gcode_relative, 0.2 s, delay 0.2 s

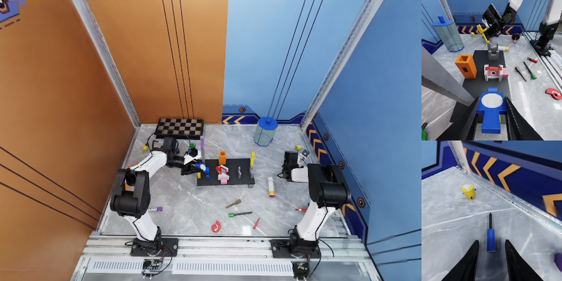R 408 -428 29, 55 -60 -58, -74 -67 -1, 42. L 324 113 149, 3 -90 -43, -100 -4 1, 40. Camera -131 52 897, 64 1 -77, 1 -100 -1

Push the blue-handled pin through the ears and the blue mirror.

T1 G91 G1 X-0.5 Y0.4 Z-0.9 A0.1 B0.0 C0.2 S42.1
T2 G91 G1 X0.0 Y0.0 Z0.0 A0.0 B0.0 C0.0 S0.0
